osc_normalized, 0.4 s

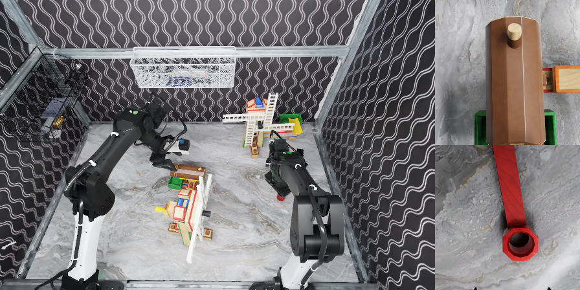R 341 -331 81, 15 -18 -97, -82 -57 -3, 46. L 408 59 166, -8 -49 -87, -98 17 -1, 66. Camera -101 -108 914, 62 1 -79, 1 -100 -1

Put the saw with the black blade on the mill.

[0.001, -0.010, -0.054, -0.001, 0.005, 0.009, 0.00, 0.000, 0.000, 0.000, 0.000, 0.000, 0.000, -0.40]
